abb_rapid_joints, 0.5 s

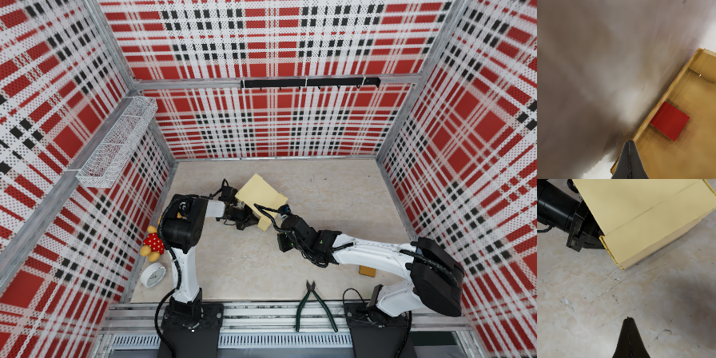R joints 57 84 48 -10 14 27, 246 -1 128, 57 43 -70, 46 -87 -17, 0. L joints -14 118 61 -11 47 -44, 358 96 17, 9 -77 -64, 32 -58 75, 0. Camera -123 35 884, 64 1 -77, 0 -100 -2
T_ROB_R: MoveAbsJ [56.9,84.4,48.3,-10.1,13.8,27.4], vmax, fine, tool0;
T_ROB_R: g_MoveTo 0.0;
T_ROB_L: MoveAbsJ [-13.7,117.5,60.6,-10.9,46.5,-44.1], vmax, fine, tool0;
T_ROB_L: g_MoveTo 0.0;

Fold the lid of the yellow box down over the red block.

T_ROB_L: MoveAbsJ [-13.5,116.9,60.8,-10.2,47.1,-44.4], vmax, fine, tool0;
